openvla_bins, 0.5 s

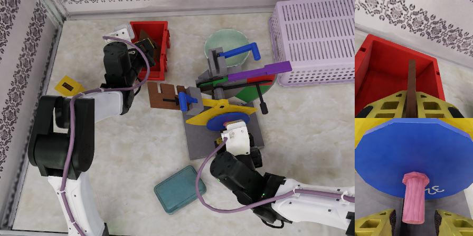R 138 51 824, -7 -58 81, 97 -24 -9, 37. L -94 -217 943, 27 -72 64, 84 -15 -52, 5. Camera 853, -13 -40 -91

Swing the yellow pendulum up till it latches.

128 128 128 129 128 129 105 128 128 128 128 128 128 0
